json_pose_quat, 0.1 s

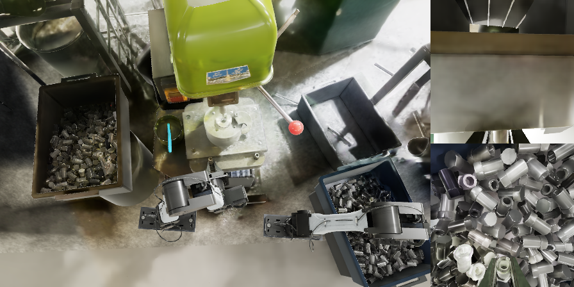R 11 -606 -101, 0 -24 -97, -100 -2 0, 16. L 217 81 14, 90 25 -36, -26 96 1, 20. Camera -93 14 1183, 32 5 -95, 6 -100 -3
{"right": {"position": [0.011, -0.606, -0.101], "rotation": [0.085, 0.709, -0.695, 0.086], "gripper": 0.016}, "left": {"position": [0.217, 0.081, 0.014], "rotation": [0.559, -0.108, 0.818, 0.078], "gripper": 0.020}}

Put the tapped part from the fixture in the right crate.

{"right": {"gripper": 0.010}, "left": {"position": [0.218, 0.077, 0.013], "rotation": [0.555, -0.111, 0.821, 0.073], "gripper": 0.015}}
